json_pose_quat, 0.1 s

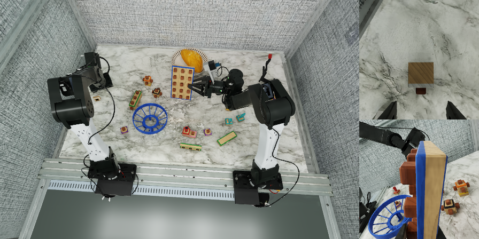R 366 -12 165, 6 100 1, 92 -5 -40, 27. L 417 434 55, 42 24 -88, 47 -88 -1, 53. Camera -173 11 865, 46 3 -89, 6 -100 0
{"right": {"position": [0.366, -0.012, 0.165], "rotation": [0.582, -0.600, -0.368, -0.407], "gripper": 0.027}, "left": {"position": [0.417, 0.434, 0.055], "rotation": [0.066, -0.940, -0.234, -0.240], "gripper": 0.053}}

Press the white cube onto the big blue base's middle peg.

{"right": {"gripper": 0.000}, "left": {"position": [0.431, 0.442, 0.031], "rotation": [0.065, -0.939, -0.234, -0.244]}}
